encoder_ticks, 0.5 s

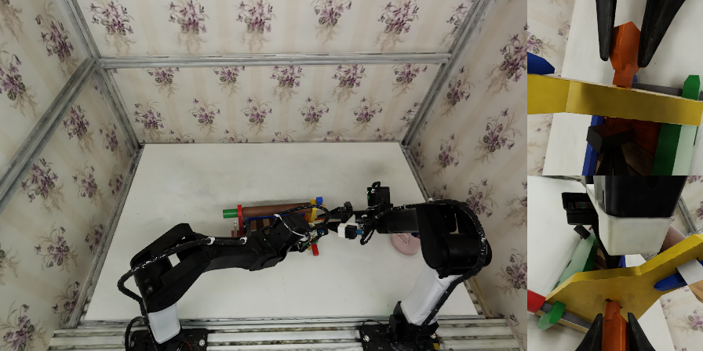R joints 0 104 42 8 -79 -103, 311 -133 101, 9 98 -16, 65 6 76, 23. L joints -58 102 55 7 -26 40, 306 -45 91, 74 -35 -58, -67 -24 -70, 0. Camera -149 59 875, 64 -2 -77, -2 -100 0
2052,3235,2525,2138,1152,876,23,1391,3207,2673,2133,1758,2501,0

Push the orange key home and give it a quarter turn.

2053,3266,2439,2511,1175,878,21,1392,3208,2675,2131,1751,2498,0
